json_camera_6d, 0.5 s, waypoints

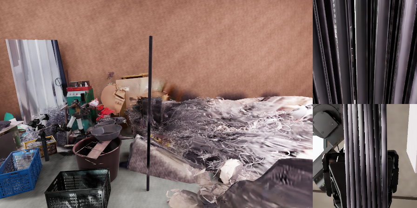R -1604 370 2431, -99 -16 5, -14 96 24, 94. L -1688 371 2392, 98 21 -3, -19 94 28, 33. Camera 1608, 0 -97 -24
{"right": {"position": [-1.604, 0.370, 2.431], "rotation": [0.085, -0.234, 0.969, -0.140, 0.960, 0.244], "gripper": 0.094}, "left": {"position": [-1.688, 0.371, 2.392], "rotation": [-0.089, 0.264, -0.960, -0.194, 0.941, 0.276], "gripper": 0.033}}

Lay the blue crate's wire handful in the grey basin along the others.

{"right": {"position": [-1.603, 0.369, 2.429], "rotation": [0.109, -0.250, 0.962, -0.143, 0.954, 0.264], "gripper": 0.095}, "left": {"position": [-1.686, 0.361, 2.393], "rotation": [-0.057, 0.255, -0.965, -0.165, 0.951, 0.261], "gripper": 0.000}}
